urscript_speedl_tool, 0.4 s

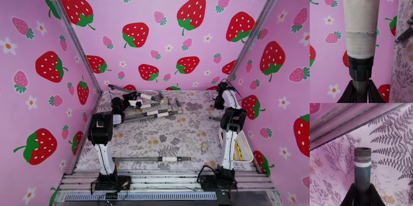R 500 851 655, 23 96 16, -37 24 -90, 21. L -156 704 677, 56 -2 83, 18 98 -10, 21. Camera 894, -1 77 64, 100 2 0

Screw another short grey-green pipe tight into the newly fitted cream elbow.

speedl(in_tool([0.005, 0.000, -0.006, 0.00, 0.00, 0.00]), a=5) # right
rq_move(255) # right
speedl(in_tool([0.000, 0.000, 0.000, 0.00, 0.00, 0.00]), a=5) # left
rq_move(255) # left
